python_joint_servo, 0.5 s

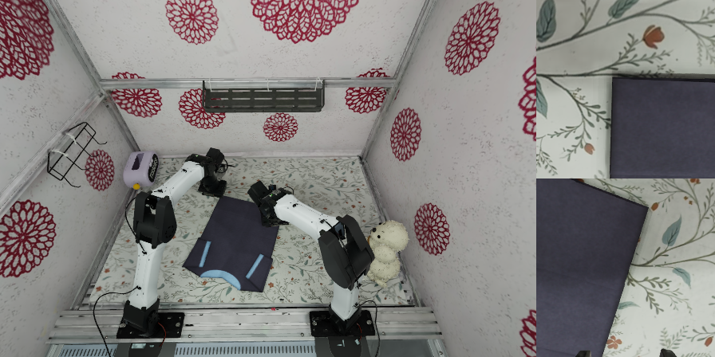R joints 38 104 79 -53 19 32, 333 -110 98, 38 -14 -92, 4 -98 17, 37. L joints -19 135 121 -67 0 -6, 468 144 70, 17 -5 -98, -22 -98 1, 37. Camera -130 -67 875, 65 -1 -76, -1 -100 0
right.servo_j([0.662, 1.823, 1.386, -0.921, 0.325, 0.555])
right.gripper.move(0.037)
left.servo_j([-0.335, 2.348, 2.104, -1.172, -0.004, -0.110])
left.gripper.move(0.037)

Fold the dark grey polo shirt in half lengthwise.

right.servo_j([0.474, 2.116, 1.727, -1.086, 0.091, 0.753])
right.gripper.move(0.038)
left.servo_j([-0.325, 2.364, 2.136, -1.210, -0.002, -0.027])
